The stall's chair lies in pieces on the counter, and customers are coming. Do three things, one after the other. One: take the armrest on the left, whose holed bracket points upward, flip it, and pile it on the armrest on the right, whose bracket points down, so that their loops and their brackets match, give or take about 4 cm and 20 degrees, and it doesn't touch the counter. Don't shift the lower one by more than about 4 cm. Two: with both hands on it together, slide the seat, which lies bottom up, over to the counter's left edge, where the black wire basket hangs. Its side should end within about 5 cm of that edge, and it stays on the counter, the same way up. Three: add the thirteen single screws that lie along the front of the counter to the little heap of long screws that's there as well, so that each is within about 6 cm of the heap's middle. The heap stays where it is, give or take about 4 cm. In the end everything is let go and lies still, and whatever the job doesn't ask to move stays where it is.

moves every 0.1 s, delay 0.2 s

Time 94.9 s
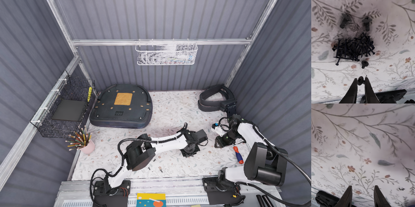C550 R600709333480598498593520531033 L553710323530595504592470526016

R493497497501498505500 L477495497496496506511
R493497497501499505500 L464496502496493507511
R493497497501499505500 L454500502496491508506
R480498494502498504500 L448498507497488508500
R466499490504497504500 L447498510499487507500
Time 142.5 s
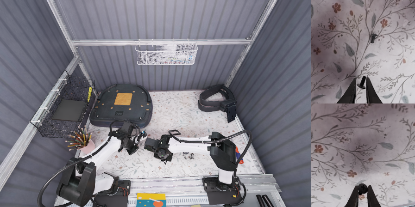C550 R516714319503599511596500471014 L470710335531594512556492418013

R529489513496487514490 L510498504497492503490
R528489513497487514490 L511498504497492503490
R528489512497486514490 L511498504497492503490
R529490512498485514490 L511498505497492503490
R530490512498485514490 L511498506498492503490
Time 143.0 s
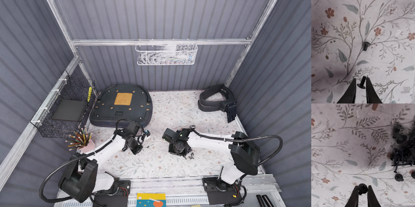C550 R534712324495600505597506478014 L476709334530595510561489421013

R530490511498485513490 L511499505498492503490
R529494511498484513490 L513499505498493503490
R530498509498484513490 L514499506498493503490
R526500505498484512490 L513499507499493502490
R512505501499486510490 L514499506499492502490
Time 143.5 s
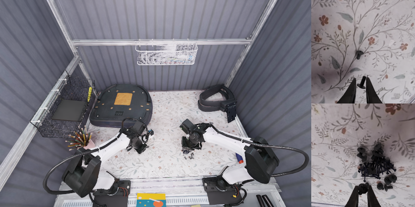C550 R551711330486599501598514485014 L482709334529595508565486425013

R498509498501488509490 L517498507499492502490
R491509497502491508490 L528497509498490502490
R490507501502494508490 L537497511497488502490
R489504504503496507490 L541498510496486502490
R489502504502497507490 L527499508497488503490
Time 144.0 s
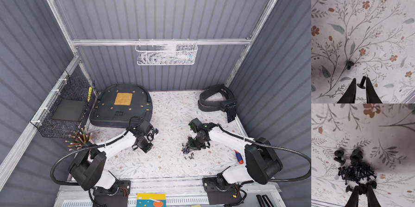C550 R559715330482598496598518493014 L491709335529596506568484429013

R491501503502497507514 L526500507497487503490
R491499502501497506510 L529500506496486503490
R491498502501497506508 L538500506495486503490
R491498502501497506500 L527501505496489503490
R492490502501497506500 L525501505496488504490
